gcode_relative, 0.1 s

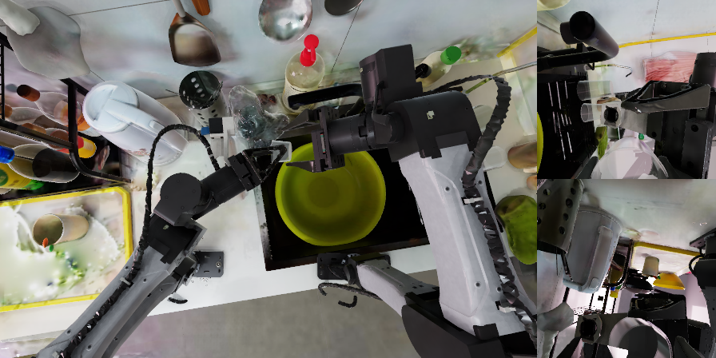R 270 -36 436, -1 81 -59, -97 -15 -19, 62. L 258 -13 433, 54 -84 -7, -8 -13 99, 40. Camera 150 -4 873, 13 2 -99, 1 -100 -2

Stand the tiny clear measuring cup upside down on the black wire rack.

T1 G91 G1 X0.8 Y0.3 Z0.4 A0.2 B-0.3 C-0.1 S62.0
T2 G91 G1 X0.0 Y0.0 Z0.0 A0.0 B0.0 C0.0 S0.0
